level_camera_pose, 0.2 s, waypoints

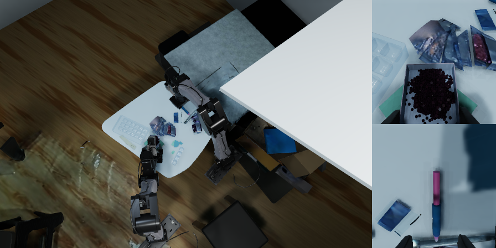R -26 1302 510, 1 100 -1, 74 0 68, 45. L -166 1326 288, 3 59 81, 100 0 -3, 54. Camera 1368, 0 96 29, 100 0 0
R493826378501600499574500568045 L458832322503559581600500497054

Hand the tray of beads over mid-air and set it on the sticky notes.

R494830378501600499574500568044 L458834322502559581600500497050
